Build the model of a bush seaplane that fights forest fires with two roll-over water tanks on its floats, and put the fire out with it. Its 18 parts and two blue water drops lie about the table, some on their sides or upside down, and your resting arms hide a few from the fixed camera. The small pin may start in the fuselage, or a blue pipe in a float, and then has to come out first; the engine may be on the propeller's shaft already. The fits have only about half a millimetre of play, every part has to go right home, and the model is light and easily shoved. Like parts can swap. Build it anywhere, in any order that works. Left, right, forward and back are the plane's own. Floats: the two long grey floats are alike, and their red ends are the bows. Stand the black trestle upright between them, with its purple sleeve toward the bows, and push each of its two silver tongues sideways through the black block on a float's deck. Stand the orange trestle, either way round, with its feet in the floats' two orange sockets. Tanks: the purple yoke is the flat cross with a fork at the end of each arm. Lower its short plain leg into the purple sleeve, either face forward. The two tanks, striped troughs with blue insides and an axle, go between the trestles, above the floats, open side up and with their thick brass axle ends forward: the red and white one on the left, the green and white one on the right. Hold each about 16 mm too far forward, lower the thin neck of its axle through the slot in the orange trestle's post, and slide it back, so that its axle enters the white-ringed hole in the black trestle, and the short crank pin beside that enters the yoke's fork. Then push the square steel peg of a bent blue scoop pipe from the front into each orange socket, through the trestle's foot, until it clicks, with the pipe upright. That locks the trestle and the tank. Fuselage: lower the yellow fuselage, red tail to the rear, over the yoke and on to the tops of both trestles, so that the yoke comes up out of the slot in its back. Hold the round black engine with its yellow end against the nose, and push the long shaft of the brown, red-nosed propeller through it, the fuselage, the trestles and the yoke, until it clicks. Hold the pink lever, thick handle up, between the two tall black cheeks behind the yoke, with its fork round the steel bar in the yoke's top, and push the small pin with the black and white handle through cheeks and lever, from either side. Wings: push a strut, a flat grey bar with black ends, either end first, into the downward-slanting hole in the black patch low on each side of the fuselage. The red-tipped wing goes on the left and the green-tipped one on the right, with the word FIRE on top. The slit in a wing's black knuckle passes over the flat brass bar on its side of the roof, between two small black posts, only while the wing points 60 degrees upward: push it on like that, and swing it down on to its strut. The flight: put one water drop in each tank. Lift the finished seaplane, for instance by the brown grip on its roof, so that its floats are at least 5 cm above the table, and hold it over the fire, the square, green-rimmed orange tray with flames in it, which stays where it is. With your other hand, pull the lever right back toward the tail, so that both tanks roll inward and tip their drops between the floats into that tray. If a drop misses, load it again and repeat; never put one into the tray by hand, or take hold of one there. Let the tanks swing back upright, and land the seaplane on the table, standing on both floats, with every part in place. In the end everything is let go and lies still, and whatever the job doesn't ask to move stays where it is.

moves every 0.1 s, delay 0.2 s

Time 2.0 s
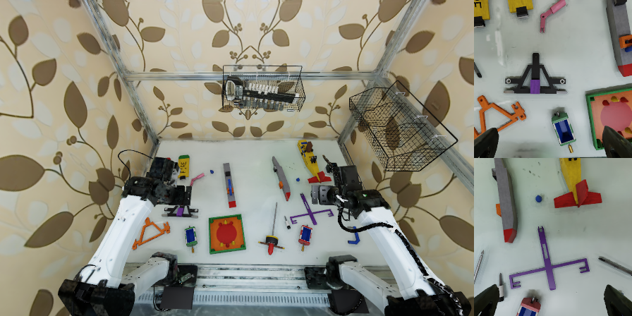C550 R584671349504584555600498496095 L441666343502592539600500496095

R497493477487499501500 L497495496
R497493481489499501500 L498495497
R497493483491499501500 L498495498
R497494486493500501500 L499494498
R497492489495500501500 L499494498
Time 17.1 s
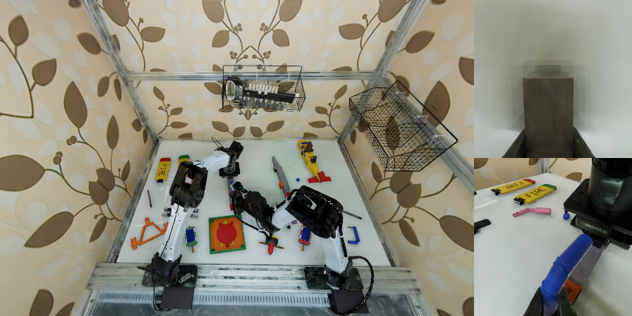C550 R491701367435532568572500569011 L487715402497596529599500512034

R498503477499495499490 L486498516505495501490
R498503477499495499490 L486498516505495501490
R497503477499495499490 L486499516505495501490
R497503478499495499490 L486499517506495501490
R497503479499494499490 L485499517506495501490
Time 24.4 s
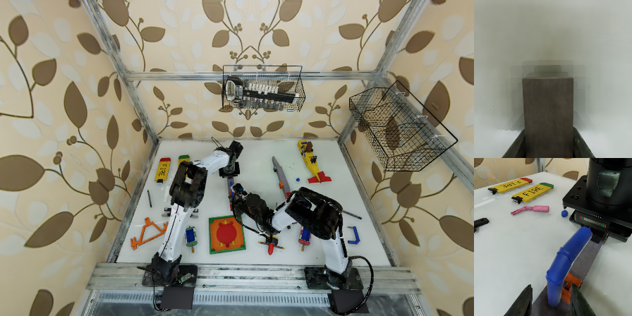C550 R491702366438533572576500565033 L487715402498596528599499512034

R506505502498521499500
R509507503497522498500
R511508502497523498500
R510506502497523497500
R510506501498523497500
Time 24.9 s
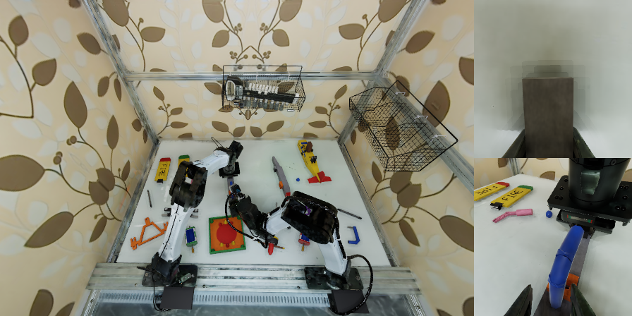C550 R491702366457533584589502545033 L487715402498596528599499512034

R510508502498522497500
R511509502497521496500
R510509503497520496500
R509508504498519496500
R506507503498515497500
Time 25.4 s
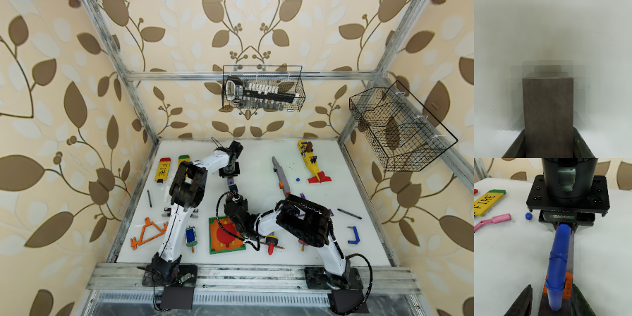C550 R491702367476533591597503524033 L487715402498596528599499512034

R505507501498512496500
R506506499499507496500
R505505498499505496500
R506505497499503496500
R504505497499502496500
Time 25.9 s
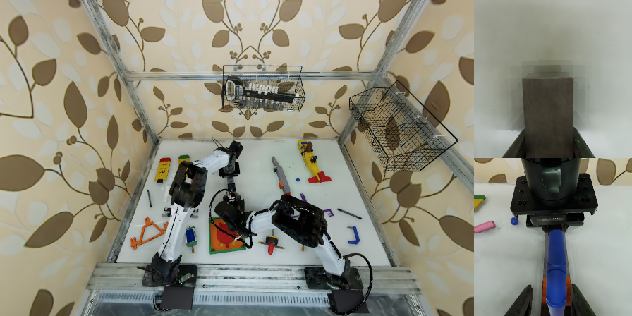C550 R491702369490534593599504509033 L487715402498596528599499512034

R503503497499501496500
R502503497500501496500
R502502497500501496500
R502502498500501497500
R501502498500500497500
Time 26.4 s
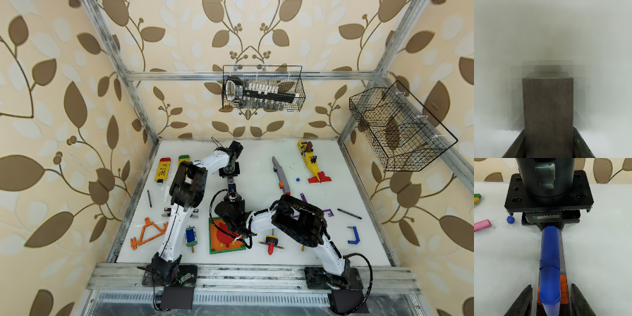C550 R492703369491535593600503508033 L487715402498596528599499512034

R501502498500500497500
R501502498500500497500
R501502498500500497500
R501502498500500497500
R501501498
R501501498
R501501499
R502501499
R502501499
R501501499
R502501499
R501501499
R501501499
R501501499
R501501499
R501501499
R501501499499500498466
R501501500499500498466
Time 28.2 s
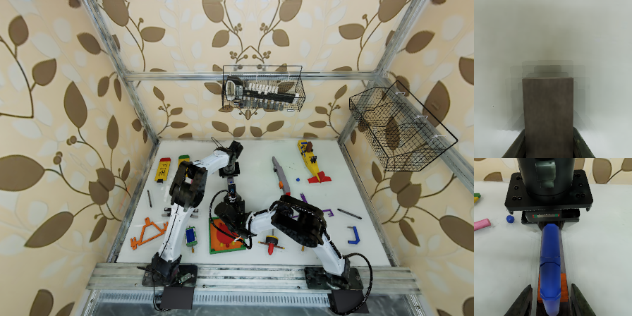C550 R492703369492535593600502508033 L487715402498596528599499512034

R501500500500500499486
R500500500500500499489
R501500500500500500489
R501500500500500500489
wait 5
R501500499
R501500497
R501501496
R501501495499500499490
R501502493
R501502492
R501502491
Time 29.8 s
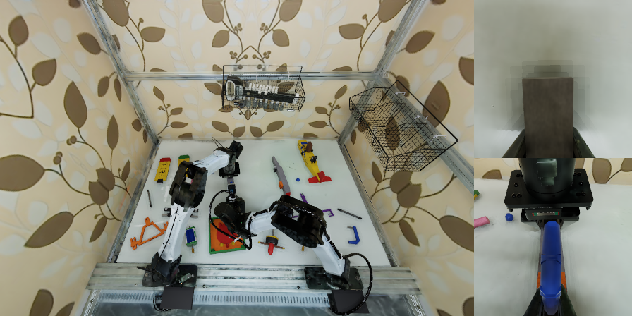C550 R492703368492535593600501508011 L487715402498596528599499512034

R501503491
R501504490
R501504489498498499490
R501505488498498499490
R501505487498498499490
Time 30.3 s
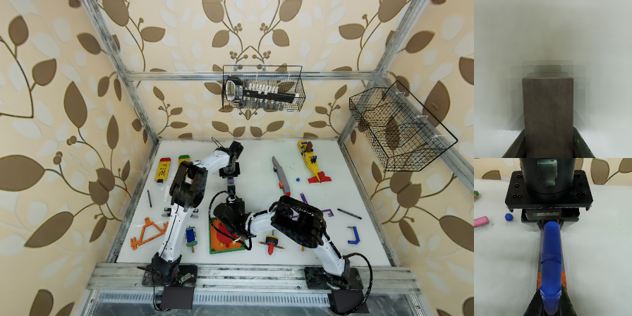C550 R492703368493534594600500507011 L487715401498596527599499511034

R501506486497498498490
R501506485497498498490
R501506484497497498490
R500507483497497498490
R500507482496497498490 L500500502
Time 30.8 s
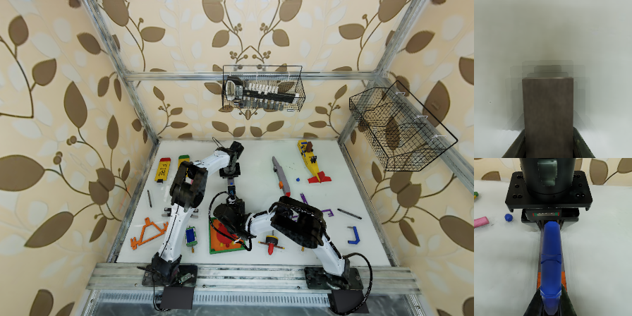C550 R492703367494534594600501506011 L488715401498596527599499511034

R500507481496496497490 L499500503
R500507481496496497490 L499500503
R500508480496496497490 L499500504
R499508479496496497490 L499500505
R499508478496495496490 L498500505
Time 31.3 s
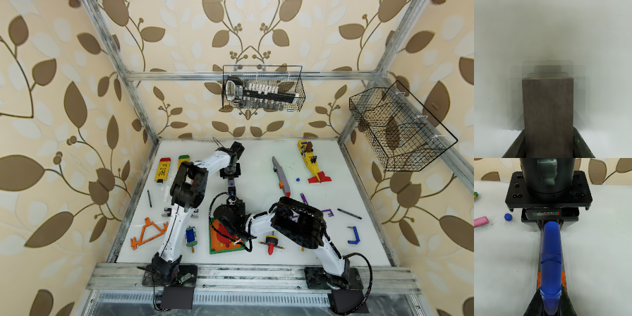C550 R492703366494533594600501506011 L488715400497596526599500510034

R499508478496495496490 L498500506
R499509477495495496490 L498500507
R498509477495495496490 L497500508
R498509476495495496490 L497500509503498500490
R498510476495494496490 L497500509503498500490
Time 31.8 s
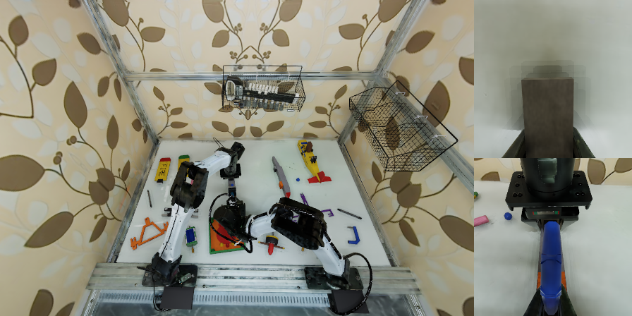C550 R493703365494533594600501506011 L488715399498597525600500510034

R498510476495494496490 L496500510503498500490
R498510476495494496490 L496500511504498500490
R497510477495494496490 L496500512504498500490
R497510478495494496490 L496500513504498500490
R497510479495494495490 L495500514504498500490
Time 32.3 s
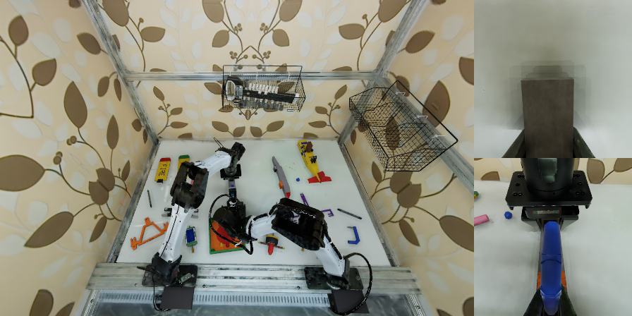C550 R493703364494533594600501505011 L489715398498597523600500509034

R497510479495494495490 L495500514505498500490
R497510479495494496490 L495500514505498500490
R497510479495494496490 L495500514505498500490
R497510479495494496490 L495500514505498500490
R497509479495494496490 L495500514505498500490
R497510479495494496490 L495500514505498500490
R497510480495494496490 L495500514505498500490
R497509480495494496490 L495500514505498500490
R497509480495494496490 L495500514505498500490
R497509480495494496490 L495500514505498500490
R500500500500500500490 L495500514505498500490
L495500514505498500490
L495500514505498500490
L495500514505498500490
R499502496499499499490 L496500514505498500490
R499503493498498498490 L496500514505498500490
R499504493 L496500513505498500490
R499505491498497497490 L496500513505498500490
R498506488497497497490 L496500514505498500490
R498506488497497497490 L496500513504498500490
R498507486497496496490 L496500513505498500490
R498508484496495495490 L496500513505498500490
R498508484497495495490 L496500513505498500490
R498508484497495496490 L496500513505498500490
R498508484497496496490 L496500513504498500490
R498508484497496496490 L496500513504498500490
R498508484497496496490 L496500513505498500490
R498508484497495496490 L496500513505498500490
R498508485497495496490 L496500514505498500490
R498508485497496496490 L496500514505498500490
R498508484496496496490 L496500513505498500490
R498508484496496496490 L496500513504498500490
R498508485497496495490 L496500513505498500490
R498508485497495495490 L496500513505498500490
R498508485496495496490 L496500513504498500490
R498508485496496496490 L496500513505498500490
R498508485496496496490 L496500514505498500490
R498508485497495495490 L496500513504498500490
R498508485497496495490 L496500513505498500490
R498508485497496496490 L496500513505498500490
R498508485496496496490 L496500513505498500490
R498508484496495496490 L496500513504498500490
R498508484497495496490 L496500513505498500490
R497508483497495496490 L496500514505498500490
R497508483497495496490 L496500513504498500490
R497508483496495496490 L496500513504498500490
R497508483496495496490 L496500514505498500490
R497508483497495496490 L496500513505498500490
R497508483497495496490 L496500513505498500490
R497508483497495496490 L496500513505498500490
R497508483497495496490 L496500513504498500490
R497508483496495496490 L496500513504498500490
R497508483496495496490 L496500513505498500490
R497508483497495496490 L496500513505498500490
R497508483497495496490 L496500514505498500490
R497508483497495496490 L496500514505498500490
R497508483496495496490 L496500513505498500490
R497508483497495496490 L496500513505498500490
R497508483497495496490 L496500514505498500490
R497508483496495496490 L496500513505498500490
R497508483496495496490 L496500513505498500490
R497508483497495496490 L496500514505498500490
R497508483497495496490 L496500513504498500490
R497508483497495496490 L496500513505498500490
R497508483497495496490 L496500514505498500490
R497508483497495496490 L496500514505498500490
R497508483497495496490 L496500513505498500490
R497508483497495496490 L496500514505498500490
R497508483497495496490 L496500514505498500490
R497508483496495496490 L496500514505498500490
R497508483497495496490 L496500514505498500490
R497508483497495496490 L496500513505498500490
R497508483497495496490 L496500514505498500490
R497508483497495496490 L496500514505498500490
R497508483497495496490 L496500513505498500490
R497508483497495496490 L496500513505498500490
R497508483497495496490 L496500514505498500490
R497508483497495496490 L496500513505499500490
R497508483497495496490 L496500514505498500490
R497508483497495496490 L496500514505498500490
R497508483497495496490 L496500513505498500490
R497508483497495496490 L496500514505498500490
R497508483497495496490 L496500514505498500490
R497508483497495496490 L496500514505499500490
R497508483497495496490 L496500514505499500490
R497508483497495496490 L496500514505498500490
R497508483497495496490 L496500513505498500490
R497508483497495496490 L496500514505498500490
R497508483497495496490 L496500513505498500490
R497508483497495496490 L496500513505498500490
R497508483497495496490 L496500514505498500490
R497508483497495496490 L496500514505499500490
R497508483496495496490 L496500514505499500490
R497508483497495496490 L496500513505498500490
R497508483497495496490 L496500514505498500490
R497508483497495496490 L496500514505498500490
R497508483497495496490 L496500514505498500490
R497508483497495496490 L496500514505498500490
R497508483497495496490 L496500514505498500490
R497508483497495496490 L496500514505499500490
R497508483497495496490 L496500513505499500490
R497508483497495496490 L496500514505498500490
R497508483497495496490 L496500514505498500490
R497508483497495496490 L496500513505498500490
R497508483497495496490 L496500514505498500490
R497508483497495496490 L496500514505498500490
R497508483497495496490 L496500514505498500490
R497508483497495496490 L496500514505498500490
R497508483497495496490 L496500513505499500490
R497508483497495496490 L496500514505499500490
R498506487497496497490 L497500510503499500490
R499505490498497498490 L497500508
R499503492498498498490 L498500506502499500490
R499503493 L498500506
R500502495499499499490 L498500504501499500490
R500501498 L499500502500500500490
R501500500500500500490 L500500500
hold
L500500500500500500523
L500500501500500500523
L500500500500500500521
L500501495
L502502491496501502500
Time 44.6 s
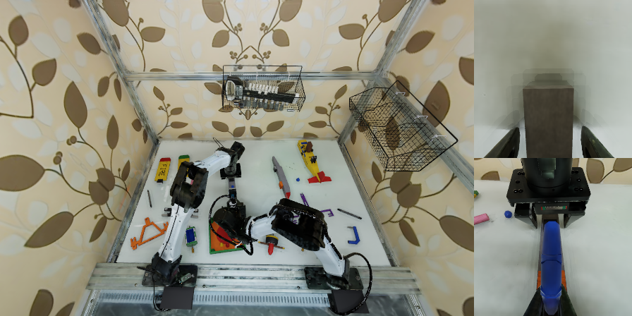C550 R493703364495533594600501505011 L489714400499597526599499511056

L502502489496502502500
L502502489496502502500
L502502489496502502500
L502502489496501502500
L501502489496501502500
L501502489496501502500
L501502489496502502500
L501502489496502502500
L501502489496501502500
L501502489496501502500
L501502489496501502500
L501502489496501502500
L501499487495501503500
L500495487495501503500
L499482488496501502500
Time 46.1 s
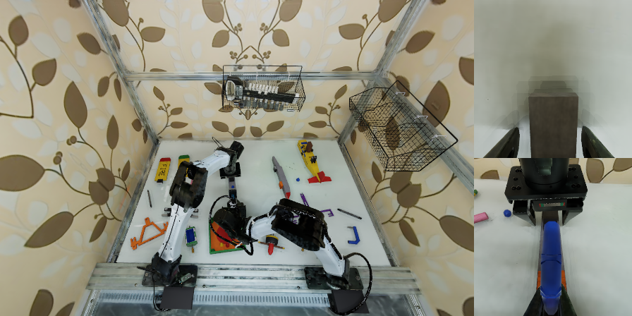C550 R493704363495533594600501505011 L488714400498597525599499511056

L501471489497502501500
L499458490498504500500
R500500501 L496446491499506499500
R500500500 L497452492499506498500
R500498500 L488457492498511497500
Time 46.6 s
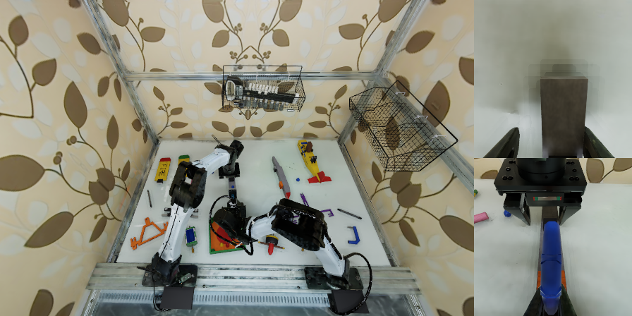C550 R493704363495533594600501506011 L486710397496598521599502510056

R500497501 L475465491496516496500
R500496501 L475475492495514497500
R501491499500500499490 L470478490495517496500
R501487497 L470483486495520495500
R501485496 L474485484495521495500
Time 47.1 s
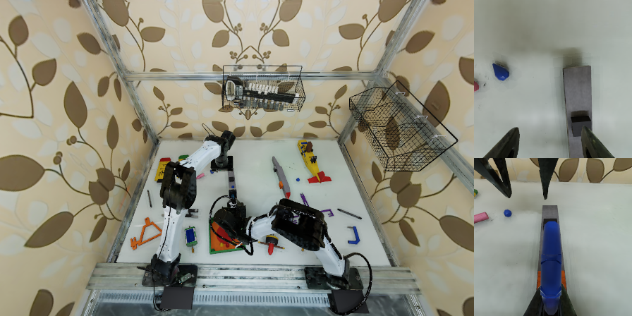C550 R493704363495533594600501506011 L477697398499598520600501498056

R503477492 L470483484496521494500
R506471489 L470481484497523492500
R508471490 L475483482497521492500
R514468487500501500490 L474482480499522491500
R521467483499501499490 L475481478500524490500
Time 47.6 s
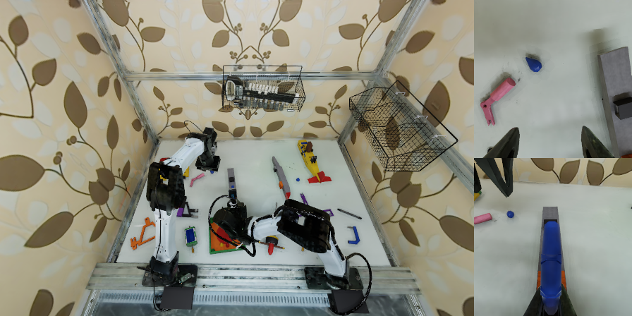C550 R494699361493534594600499507011 L464694394506599514598497480056

R522472483 L481483479500522491500
R523473486497498498490 L479481480502523490500
R524478490495495497490 L479481477503524489500
R522486493494495497490 L485484477503521490500
R515489499491489496490 L484481476505521489500
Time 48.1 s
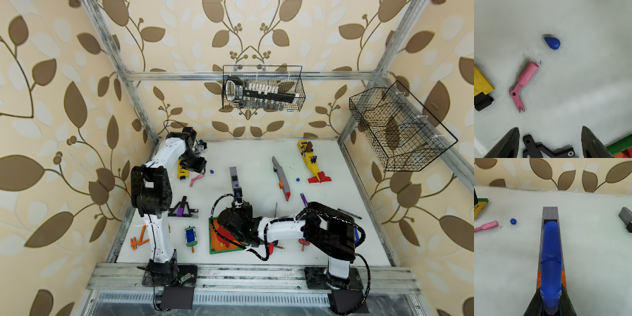C550 R501687354491536593599499510011 L449689389517598511590490457056

R512494505487485495490 L485480473507523487500
R510499505489486494490 L492483478505519488500
R508497502489483495490 L499482477506519487500
R507498498488479495490 L510483475506521486500
R509496495488475496490 L525482469506524483500
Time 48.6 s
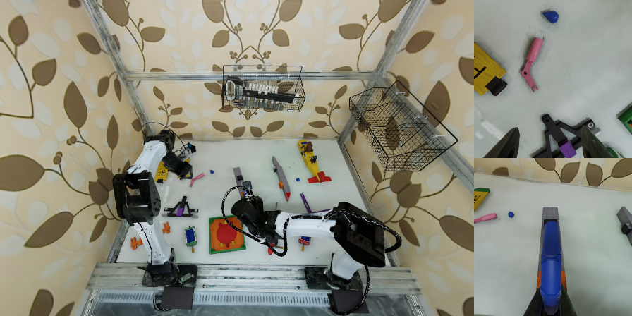C550 R507683356482547587598499521011 L437685382526596512580486441056

R512491494488473498490 L534479468506525481500
R509488488490471499490 L542478467506525479500
R507488483491469500490 L546478466506525478500
R506488477493467501490 L547478464506524478500
R507488474494467502490 L548476464507524477500
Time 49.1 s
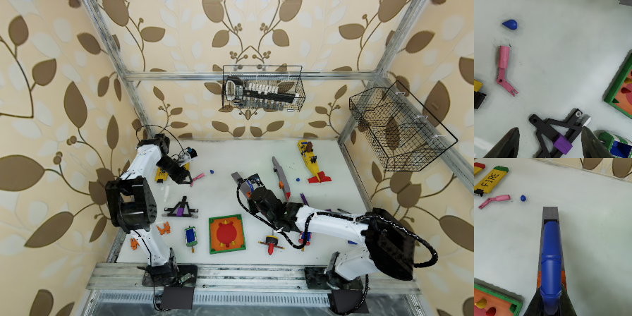C550 R514681356464557574590501543011 L444681374541591509561480423056

R506486470497466504490 L547474463507523476500
R505483467498466505490 L545473463508523476500
R505481464501466507490 L544472462508522475500
R505479462502467508490 L543470461508521474500
R505478459504467509490 L541469460508520473500
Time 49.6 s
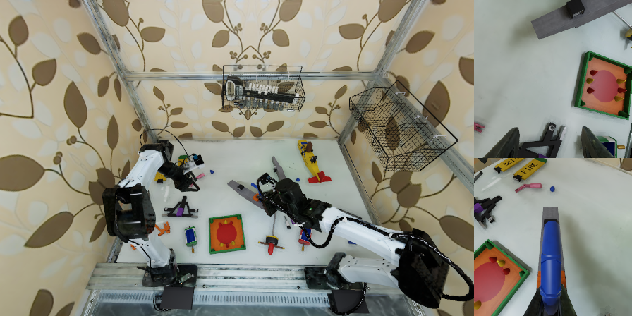C550 R521675349441559555572508569011 L456676362559580501533477409056

R505477458505467510490 L539468460509518473500
R505477456507468511490 L538467460509517472500
R506477455508469512490 L536465460510516472500
R506478455509471512490 L534464461510515471500
R505478458509473512490 L531465462510514472500
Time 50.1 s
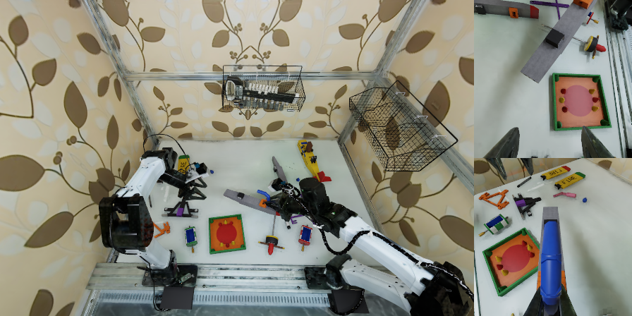C550 R527667337420547536545508589011 L468669349577563493504484401056

R501483467506478509490 L524470471507510477500
R500487474504483507490 L523474474507508478500
R500491479503487506490 L521478476506506479500
R500492483502490505490 L519481479504505481500
R499493487501492504490 L516487486503503484500
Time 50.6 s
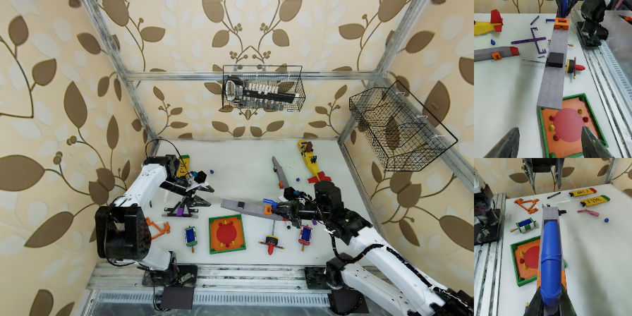C550 R529662329410537524528504596011 L475664340586549488488495401056

R498494491500493503490 L514492491502502487500
R499496493500495502490 L513496492501501489500
R499496494500495502490 L512496493501501490500
R499496494499496502490 L510493494501500491500
R498496494499496502490 L509493494499499491500
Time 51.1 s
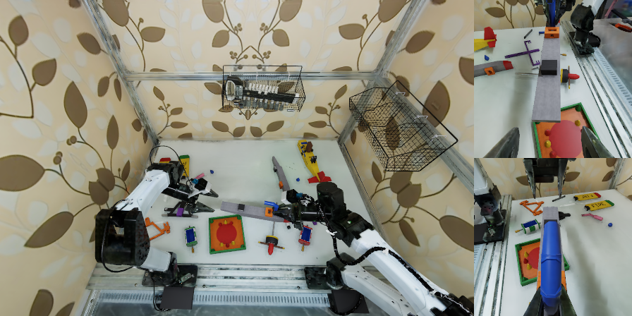C550 R530661327409535522524502597011 L479665336589542485483501401056

R498496494499496502490 L509494494498499492500
R498495494499496502490 L509495493496500492500
R498495494499496502490 L508494493496500493500
R498495494499496502490 L507492494496500493500
R498495494499496502490 L507491494496499493500
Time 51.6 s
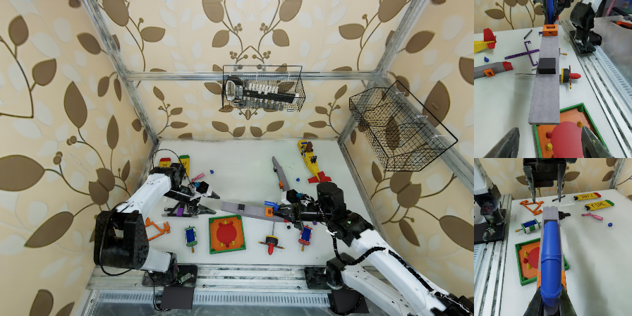C550 R530662327409535522524502597011 L480667335590542486483503402056

R498495494499496503490 L506490494496499493500
R498495495500496502490 L506490493496500493500
R499495496500497502490 L506489493497500492500
R499496497 L506489493497500493500
R499496498 L506489493496500493500
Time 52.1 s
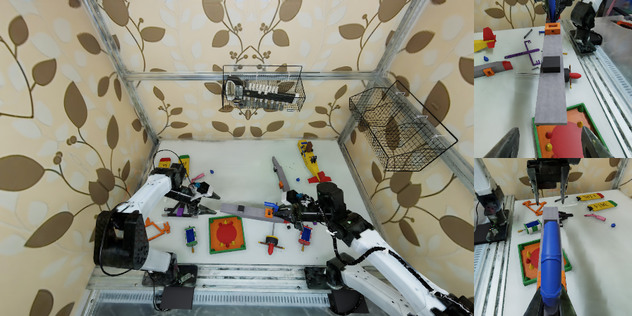C550 R530661326408535520523503597011 L480668335590542486483502401056

R499496498 L506489494497500492500
R500496498 L506489493497500492500
R499496498 L506489493497500493500
R499496498 L506489493497500493500
R499496498 L506489494497500493500
R500496498 L506489494497500493500
R500496498 L506489493497500493500
R500496499 L506489493497500493500
R500496499 L506489493496500493500
R500496499 L506489493496500493500
R500497499 L506489493496500493500
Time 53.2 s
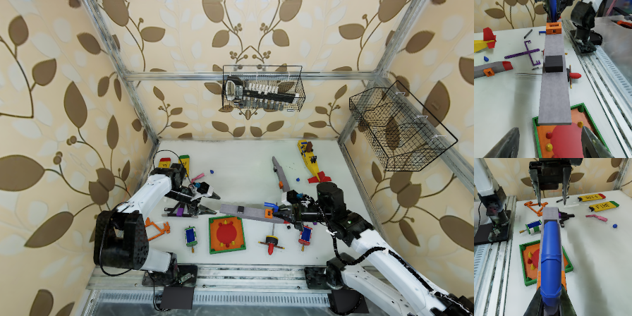C550 R529661325408534519522504598011 L480668335590542486483503401056

R500497499 L506489493496500493500
R500496499 L506489493496500493500
R500497499 L505490494496500493500
R500497499 L503492495497499495500
R500497499 L502494497498499496500
R500496499 L501496497
R500497499 L501497499
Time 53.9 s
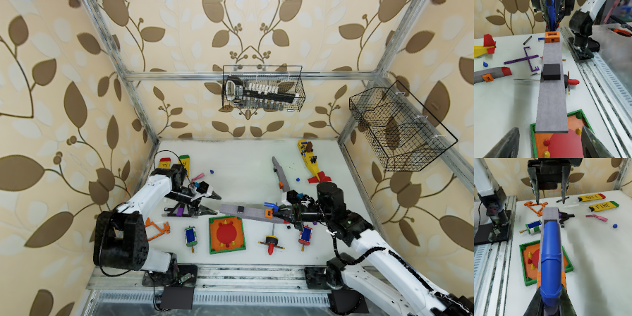C550 R529661325408534519522504598011 L481666334591537485483501401056

R500497499 L501498499
R500497500 L500498500
R500497500 L500498500
R500497500 L505500502499500498500
R500497500 L509502504498499497500
R500497500 L516507504496500497500
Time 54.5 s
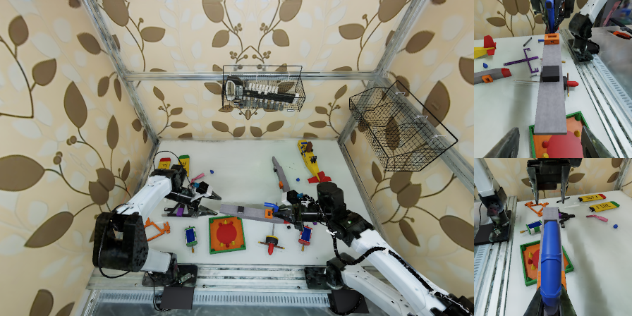C550 R529661325408534519521504598011 L481666333592536485484500401056

R500497500 L518508504496499497500
R499497500 L517506505497499497500
R499497500 L515504506499498497500
R500497500 L513501506501499497500
R500497500 L512500505501499497500
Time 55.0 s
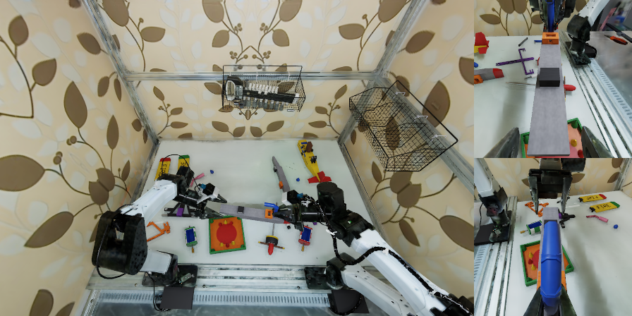C550 R530661325408534518521504598011 L487670332592534482483494402056

R500497500 L511499504502499497500
R500497500 L507498504502499498500
R500497500 L507498502
R499497500 L506499502502500498500
R499497500 L506500499
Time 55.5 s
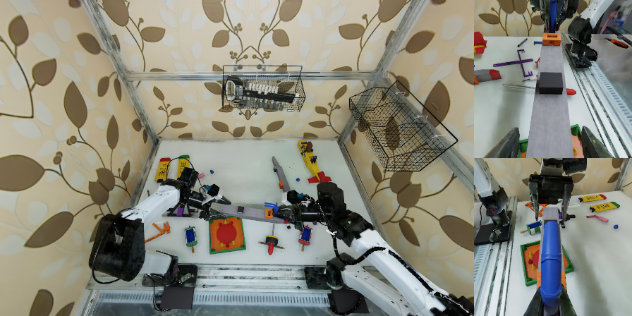C550 R530661325408534518521504598011 L491671332593533482483492402056

R499497500 L505500501
R500497500 L503498503503500499500
R500497501 L502497504503500499500
R500497501 L501497504503500499500
R500498500 L501497504503500499500
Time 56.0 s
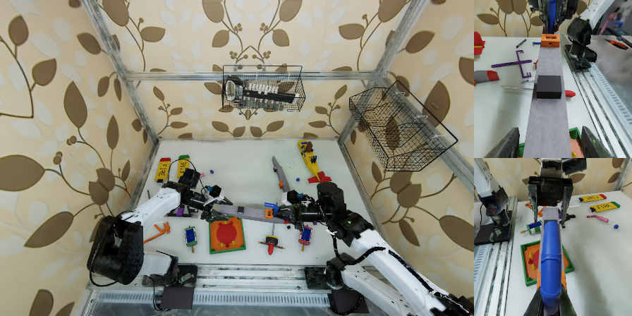C550 R530661325408534518521504598011 L492672331593533481483491402056

R500498500 L501498504503500499500
R500498500 L501498504503500499500
L501498504503500499500
R500498500 L501498504503500499500
L501497504503500499500
L501498504503500499500
L501498503
L501498503
L501498502
L501498502
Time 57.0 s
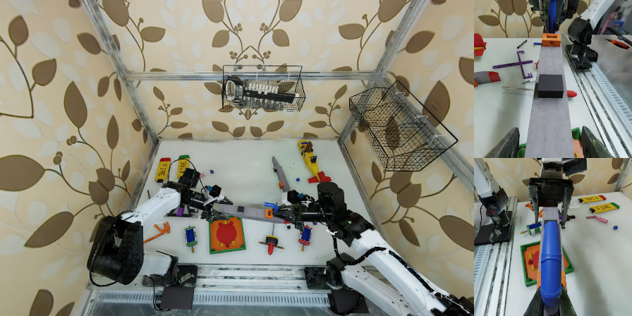C550 R530660325408534518521504598011 L492671331593532482483493402056

L501498502
L500498501
L500498501
hold
hold
L500498501
L500498501
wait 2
L501498501
L501497501502500500500
L501496501
L501496500503500500500
L501497501
L501498501
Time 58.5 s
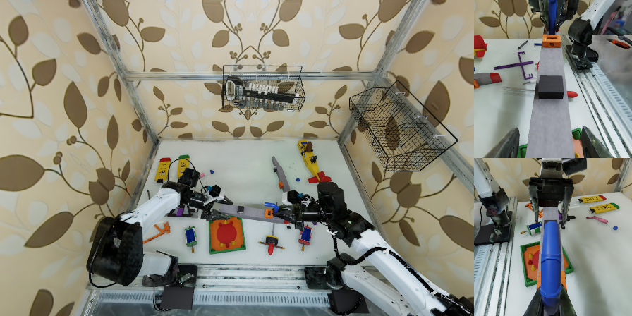C550 R529660325408534518521503598011 L492671331593532482483494402056

hold
hold
hold
hold
hold
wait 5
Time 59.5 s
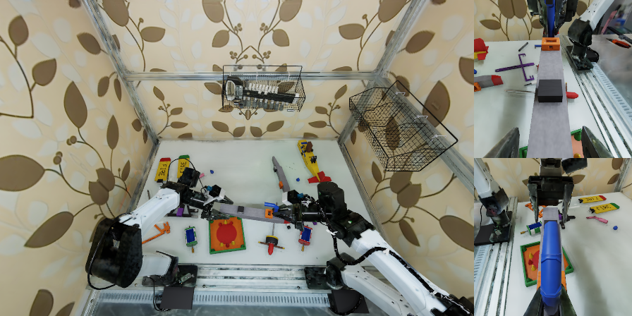C550 R529660325408534518521503598011 L492670331593532482483496402056

L500501501500500501460
L500501500500500500460
L500501500500500500463
L500502500500500500467
L500502500500500500467
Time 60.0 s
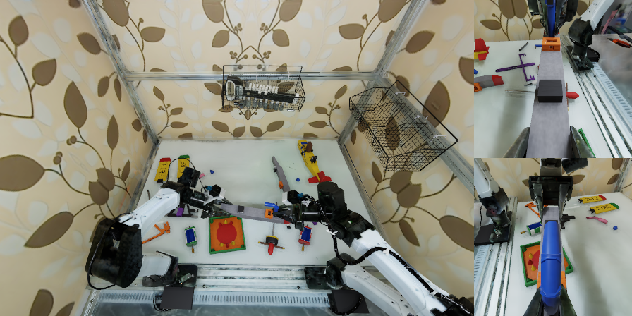C550 R530660325408534518521503598011 L493670332593532482483496402034

L499502500500500500467
hold
hold
hold
hold
hold
L500502499
L500502499
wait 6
R499499500500500500519
R499498500500500501519
R498496501501499504516
R498493502502499507500
R497492502502499512500
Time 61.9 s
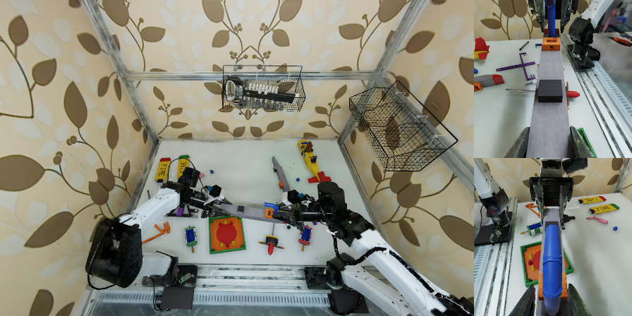C550 R529660325407533518520503598029 L492670332593533483483497402034

R498494501501499515500
R499498500499499516500
R499496501499499516500
R499498501499500513500
R499502501498500510500
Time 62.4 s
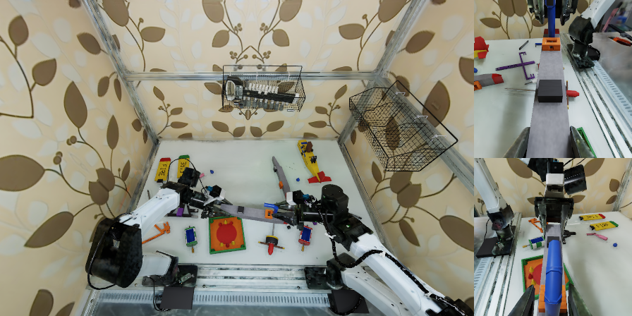C550 R529657325403516517517502598029 L492671332593533483483497402034

R500503501498501506500
R501504502497501503500 L500498499
R501505503497502502500
R501508503496502500500 L501498499
R501510503496502500500 L501498499
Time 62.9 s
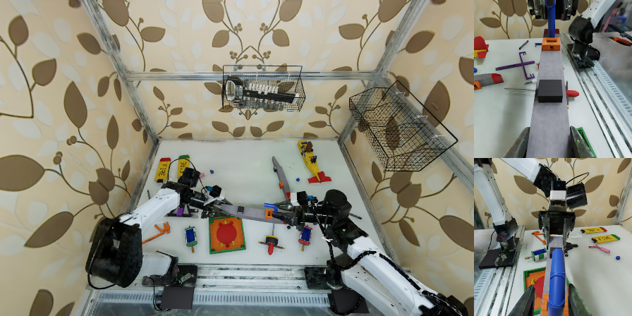C550 R528655325401507515515502599029 L492671332593533483483497402034

R501511503496502499500 L501498499
R501511503495502499500
R501511503495503499500
R501511503495503499500 L500498500
R501512504495503499500 L500498500
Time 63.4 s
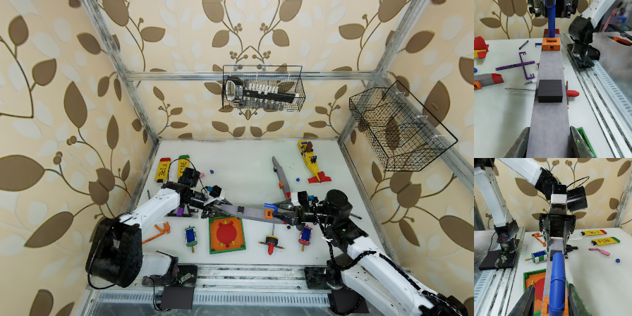C550 R528654324401506515515501599029 L492671332593533483483497402034

R501513504495503499500 L500498500
R501512504495503499500 L500498499
R501512504495503499500 L500498499
R501513504495503499500 L501498499
R501513504495503499500 L501498499
R501512503495503499500 L500498499
R501513503495503499500 L500498500
R501513503495503499500 L500498500
R501514504495503499500 L501498499
